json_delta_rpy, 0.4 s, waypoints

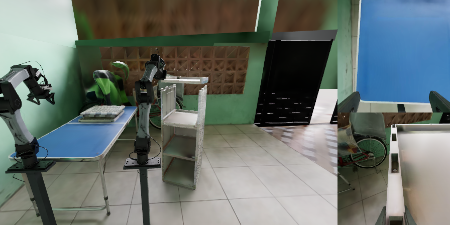R 489 -442 448, 84 -37 -40, -40 -92 -1, 20. L 271 355 302, 45 -2 -89, -1 -100 1, 92. Camera -748 -421 537, 95 -5 -29, -5 -100 0

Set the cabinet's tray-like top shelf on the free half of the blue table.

{"right": {"position": {"x": -13.1, "y": 0.5, "z": 40.4}, "rotation": {"roll": -4.6, "pitch": -4.4, "yaw": 0.2}, "grip": 0.00}, "left": {"position": {"x": 0.0, "y": 0.0, "z": 0.1}}}
